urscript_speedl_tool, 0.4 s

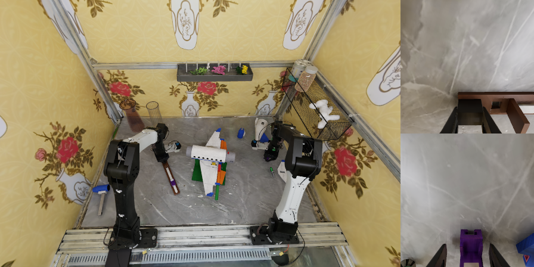R 398 826 510, 2 100 -1, 44 0 90, 47. L -215 822 489, 3 100 0, 45 -1 -90, 25. Camera 849, 0 77 64, 100 0 0

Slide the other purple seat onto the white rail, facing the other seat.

speedl(in_tool([0.001, -0.001, 0.001, 0.00, -0.02, -0.01]), a=5) # right
rq_move(236) # right
speedl(in_tool([0.000, 0.000, 0.000, 0.00, 0.00, 0.00]), a=5) # left
rq_move(223) # left
